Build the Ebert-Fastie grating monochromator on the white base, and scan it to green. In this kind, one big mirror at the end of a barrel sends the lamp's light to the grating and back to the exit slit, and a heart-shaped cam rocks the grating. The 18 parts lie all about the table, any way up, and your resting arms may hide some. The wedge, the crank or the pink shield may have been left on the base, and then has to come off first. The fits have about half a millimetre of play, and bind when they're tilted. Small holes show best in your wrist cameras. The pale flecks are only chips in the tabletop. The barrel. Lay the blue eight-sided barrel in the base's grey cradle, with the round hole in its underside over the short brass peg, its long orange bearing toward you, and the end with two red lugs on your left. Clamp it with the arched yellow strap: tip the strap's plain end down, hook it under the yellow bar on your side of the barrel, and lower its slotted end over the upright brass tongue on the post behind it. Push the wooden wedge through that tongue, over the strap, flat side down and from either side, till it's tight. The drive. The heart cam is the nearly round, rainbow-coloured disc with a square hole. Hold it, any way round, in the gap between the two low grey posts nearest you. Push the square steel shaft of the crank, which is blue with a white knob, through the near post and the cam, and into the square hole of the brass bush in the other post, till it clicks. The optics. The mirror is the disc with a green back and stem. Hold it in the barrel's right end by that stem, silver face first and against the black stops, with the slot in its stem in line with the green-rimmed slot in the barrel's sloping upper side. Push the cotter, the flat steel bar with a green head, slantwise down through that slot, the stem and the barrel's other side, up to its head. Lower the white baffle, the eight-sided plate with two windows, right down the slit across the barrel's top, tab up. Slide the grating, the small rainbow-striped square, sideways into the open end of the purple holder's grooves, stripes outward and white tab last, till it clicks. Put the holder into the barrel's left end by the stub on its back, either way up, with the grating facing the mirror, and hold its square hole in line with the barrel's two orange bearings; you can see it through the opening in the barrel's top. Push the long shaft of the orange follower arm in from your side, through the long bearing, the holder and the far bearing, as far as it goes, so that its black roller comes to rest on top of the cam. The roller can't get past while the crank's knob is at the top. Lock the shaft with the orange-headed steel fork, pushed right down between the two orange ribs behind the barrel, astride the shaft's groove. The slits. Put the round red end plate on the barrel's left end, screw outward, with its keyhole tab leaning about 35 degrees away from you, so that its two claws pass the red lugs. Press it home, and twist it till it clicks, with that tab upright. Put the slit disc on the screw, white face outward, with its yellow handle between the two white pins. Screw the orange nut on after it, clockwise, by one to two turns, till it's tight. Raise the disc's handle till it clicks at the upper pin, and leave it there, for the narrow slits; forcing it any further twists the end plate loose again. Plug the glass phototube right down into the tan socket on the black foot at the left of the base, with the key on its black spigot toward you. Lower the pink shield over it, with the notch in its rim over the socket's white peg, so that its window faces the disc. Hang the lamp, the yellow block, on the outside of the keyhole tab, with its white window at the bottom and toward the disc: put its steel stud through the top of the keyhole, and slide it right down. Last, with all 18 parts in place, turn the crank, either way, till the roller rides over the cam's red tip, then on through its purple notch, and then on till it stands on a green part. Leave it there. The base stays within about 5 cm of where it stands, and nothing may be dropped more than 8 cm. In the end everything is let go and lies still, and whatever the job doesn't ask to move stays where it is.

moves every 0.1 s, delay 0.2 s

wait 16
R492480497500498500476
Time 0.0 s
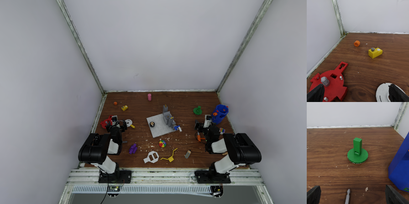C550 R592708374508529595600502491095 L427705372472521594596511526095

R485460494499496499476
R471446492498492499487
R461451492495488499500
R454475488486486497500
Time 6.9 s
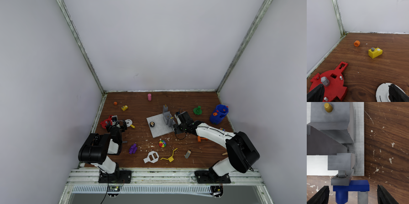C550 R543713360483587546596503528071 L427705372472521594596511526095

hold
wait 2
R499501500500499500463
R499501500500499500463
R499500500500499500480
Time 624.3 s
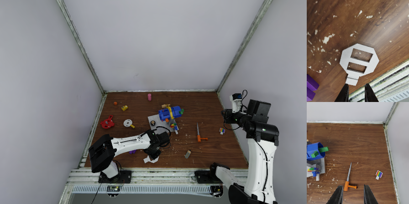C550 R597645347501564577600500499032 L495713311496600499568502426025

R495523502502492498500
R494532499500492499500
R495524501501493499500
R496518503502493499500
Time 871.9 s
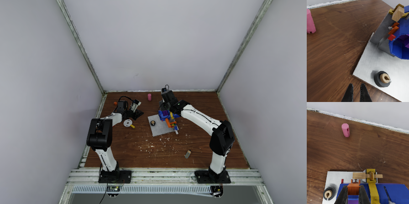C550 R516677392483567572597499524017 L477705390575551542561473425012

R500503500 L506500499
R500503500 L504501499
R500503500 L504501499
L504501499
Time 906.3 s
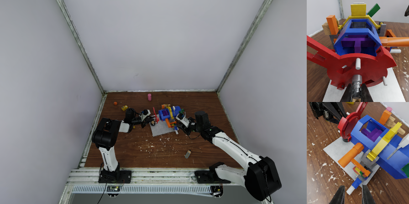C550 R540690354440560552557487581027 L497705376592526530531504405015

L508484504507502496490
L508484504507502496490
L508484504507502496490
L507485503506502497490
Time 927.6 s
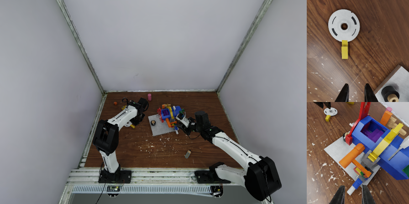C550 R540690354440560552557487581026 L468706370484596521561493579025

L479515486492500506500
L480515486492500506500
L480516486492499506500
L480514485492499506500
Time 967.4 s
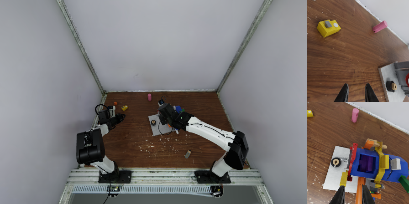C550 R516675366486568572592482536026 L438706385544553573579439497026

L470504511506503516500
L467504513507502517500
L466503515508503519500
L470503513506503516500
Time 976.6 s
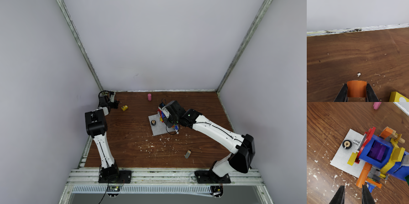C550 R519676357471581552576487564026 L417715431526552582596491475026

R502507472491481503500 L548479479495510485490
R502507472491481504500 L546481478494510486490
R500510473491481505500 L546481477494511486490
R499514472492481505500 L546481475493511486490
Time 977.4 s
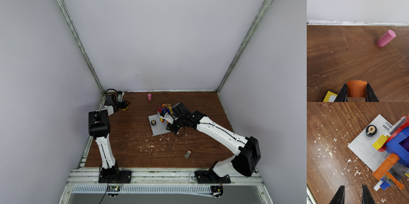C550 R522684345456586526554501584026 L444710422555551567584463459026

R498495493500496504500 L541485468491512488490
R499496493499497503500 L541485467491513488490
R500497493499497503500 L536485468491512490490
R500497493499498503500 L537485466490512490490
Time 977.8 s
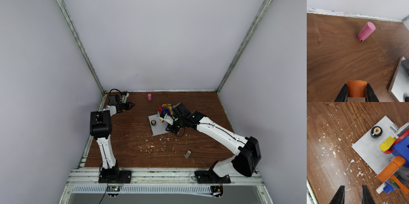C550 R521685344453585524550503587026 L456710415567550555574451454026

R500497493499498503500 L537486463489513489490
R500497493499498502500 L532486466490512490490
R500497493499498502500 L533487463489513490490
R500497493499498502500 L533486460488514490490
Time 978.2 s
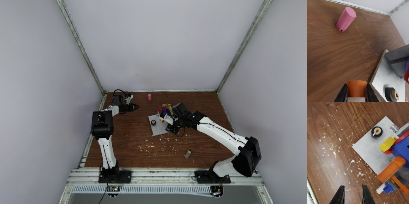C550 R521685344453585524549503587026 L466709407577548541564440452026

R500497493499498502500 L529485464491512491490
R500497493499498502500 L530484462491514491490
R500497493499498502500 L530483460490515490490
R500497494 L524483466492513491490
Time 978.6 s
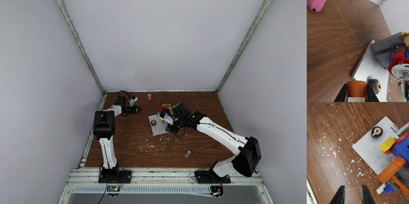C550 R521684344453585524549503587026 L475709398585546526553429454026

R500499495 L525481465491515490490
R500501497 L526481463490516489490
R501502498 L527482459487518487490
R501502498 L526488456484519487490
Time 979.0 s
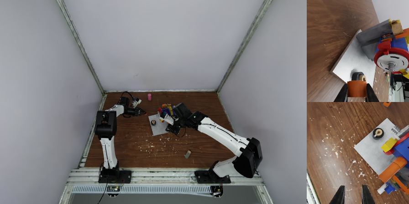C550 R520683343451584523548504587026 L482706390590542511542421455026

R501502498 L518493463486514489490
R501502498 L513489466487514488490
R501502498 L510484468488514486490
R501501498 L509483476490512487490
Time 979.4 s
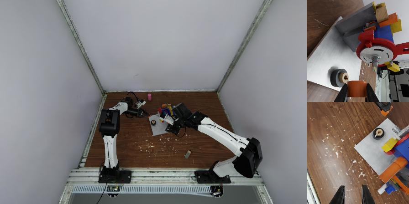C550 R520683343451584523548504588026 L489704382594533492527414457026

L511486478491508491490
L512486481492504494490
L513485488494501496490
L512487493496500496490
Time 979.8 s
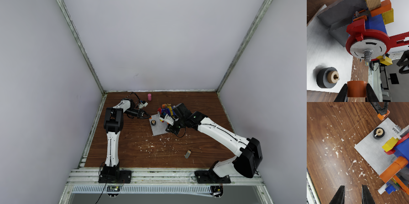C550 R520684343451584523548504588026 L492704378595525480515410460026

L511488496496499497490
L510488497496499497490
L511488497497499498490
L509486497497499498490
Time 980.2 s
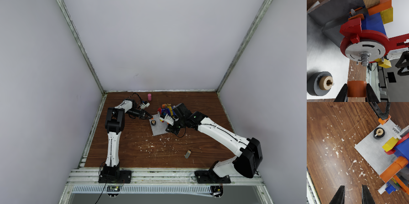C550 R520684343451584522548505588026 L495703377595523478513409461026

L506486496498499498490
L503483496498499497490
L502483495498499497490
L502482494498500497490
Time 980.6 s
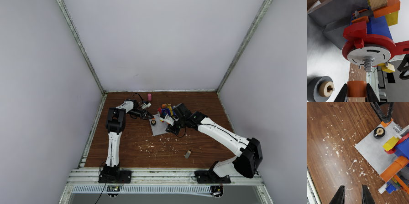C550 R521684343451584522548505588026 L497705378595523478514408462026

L502483494499500497490
L501482494499500497490
L501483494499500497490
L501482494499500497490
L502483494499500497490
L502483494499500497490
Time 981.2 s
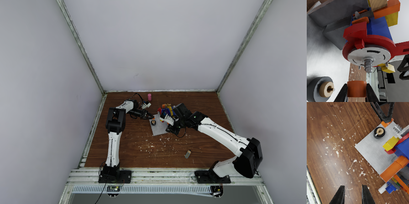C550 R521684343451584522548505588026 L497705378595523478514408462027

L502483494499500497490
L501483494499500497490
L501483494499500497490
L502483494499500497490
L502483494498500497490
L502483494498500497490
L502483494498500497490
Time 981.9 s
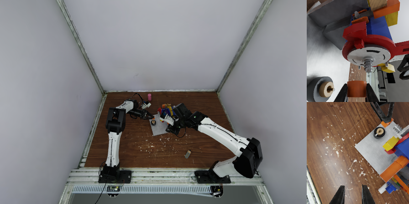C550 R521684343451584522548505588026 L497705378595523478514408462027

L502483494498500497490
L502483494
L501484495
L501485496
L501485496
L501486497
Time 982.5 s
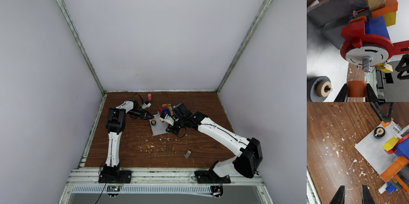C550 R521684343451584522548505588026 L497704377595522478513408464027

L501486497
L502486497
L502487497
L501487497
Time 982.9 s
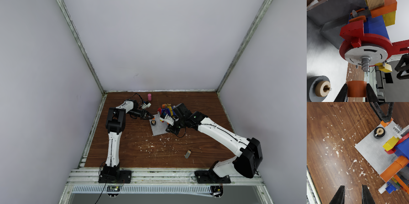C550 R521684343451584522548505588026 L497704377595522477513407464027

L501487497
L501487497
L501487497
L502487497
L501487498
L501489498
L501493498
L501495498
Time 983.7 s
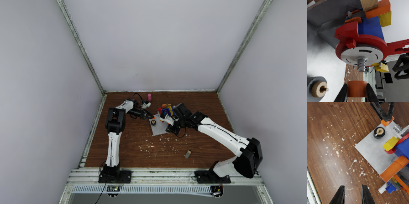C550 R521684343451584522548505588026 L498702377595521478512407464027

L501495499
L501495499
L501495499
L501495499
L501495499
L501495499
L501495499
L500495499
L500496499
L500498499
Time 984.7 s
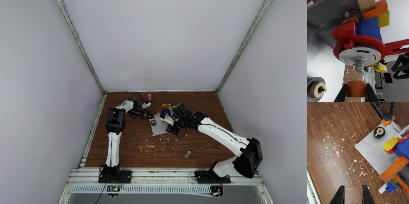C550 R521684343451584522548505588026 L498701377595520478511407464027

hold
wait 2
L502500500501499499490
L504500501501499498490
L506500502502499497490
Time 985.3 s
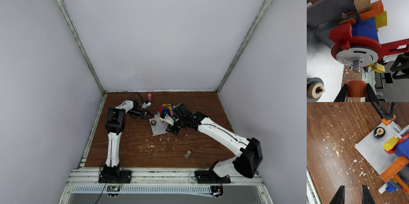C550 R521684343451584522548505588026 L498700377595520478511408463027

L507502504502499496490
L504504503501499497490
L502504503
L500503503
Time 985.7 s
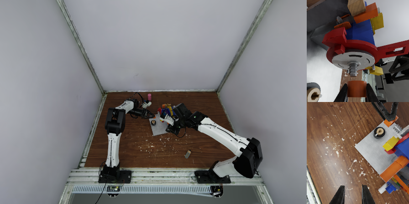C550 R521684343451584522548505588026 L500699377596518479509408462027

L500503502
L499503501
L499503501
L499503500
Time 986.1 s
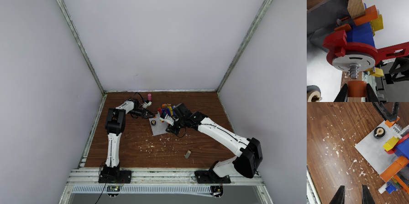C550 R521684343451584522548505588026 L500699377596517479508408461027

L499504500
L499504500
L499504500
L499504500
L499504500
L499504500
L500504501
L501504501500499501490
L501504501
L501504500
L500504501
L500506501
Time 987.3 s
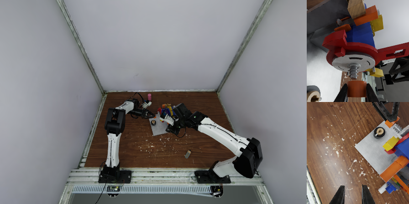C550 R521684343451584522548505588026 L500699377596517480508408462027

L499506500
L499506500
L499506500
L499506500
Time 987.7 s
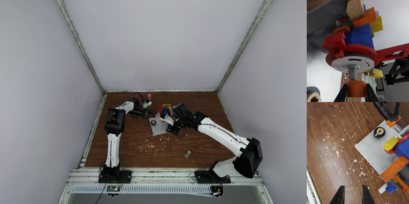C550 R521684343451584522548505588026 L501699377596517480508408461027

L499506500
L499506500
L499506500
L499506500
L499505500
L499506500
L499505500
L499505500
L499505500
L500505500
L500505500
L500505500
L500505500
L500504500
L500504500
L500504500
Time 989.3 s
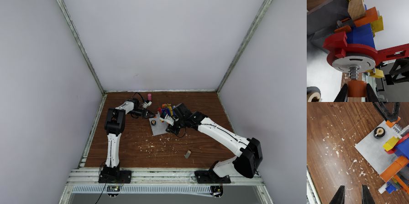C550 R521684343451584522548505588026 L501699378596517480508408461027

L500504500
L500504500
L500504500
L500504500
L500504500
L500504500
L500504500
L500503500
L500503500
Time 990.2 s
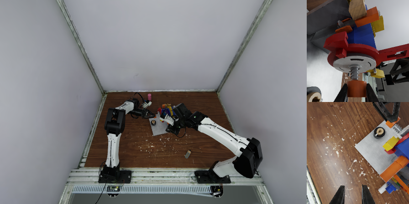C550 R521684343451584522548505588026 L501699378596517480508408461027

L500503499
L500503499
L500502499
hold
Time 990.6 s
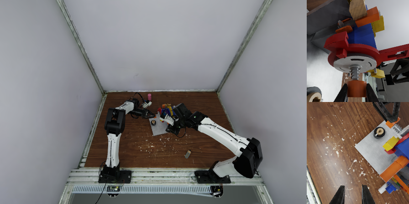C550 R521684343451584522548505588026 L501700378596517480508408461027

L501501501
L503501501
L505501502
L506500502
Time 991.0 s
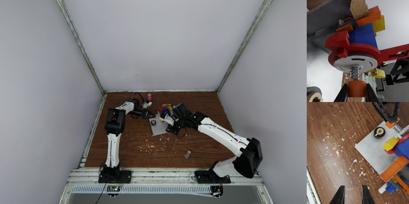C550 R521684343451584522548505588026 L501700378596517480508408462027

L506499503
L505498503
L504498502
L502499502
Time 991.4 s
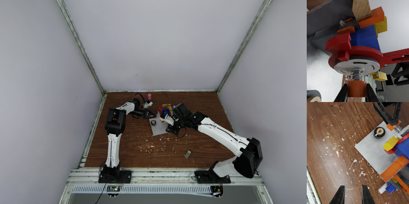C550 R521684343451584522548505588026 L502700378596517480509408462027

hold
hold
hold
L502499501512501503490
